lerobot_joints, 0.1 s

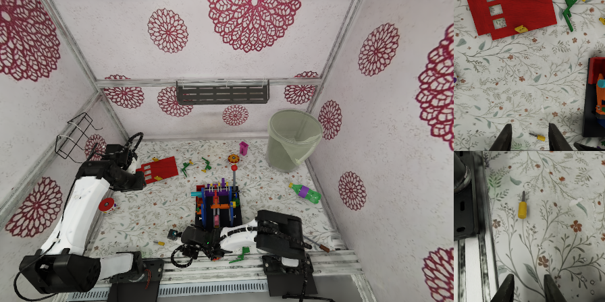R joints 79 104 49 10 2 3, 90 131 49, 17 69 -71, 97 -24 1, 30. L joints 0 75 78 -73 3 -4, 273 295 234, 34 -5 -94, 4 -100 7, 34. Camera -116 -46 884, 65 -3 -76, -4 -100 0
{"right_j1.pos": 78.8, "right_j2.pos": 104.3, "right_j3.pos": 48.8, "right_j4.pos": 9.7, "right_j5.pos": 1.6, "right_j6.pos": 2.6, "right_grip.pos": 32, "left_j1.pos": -0.3, "left_j2.pos": 75.5, "left_j3.pos": 78.2, "left_j4.pos": -73.3, "left_j5.pos": 2.9, "left_j6.pos": -4.1, "left_grip.pos": 36}

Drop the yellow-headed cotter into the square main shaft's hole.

{"right_j1.pos": 80.2, "right_j2.pos": 107.3, "right_j3.pos": 52.0, "right_j4.pos": 18.2, "right_j5.pos": 5.3, "right_j6.pos": 4.9, "right_grip.pos": 32, "left_j1.pos": -0.3, "left_j2.pos": 76.1, "left_j3.pos": 78.8, "left_j4.pos": -74.9, "left_j5.pos": 0.3, "left_j6.pos": -2.0, "left_grip.pos": 36}
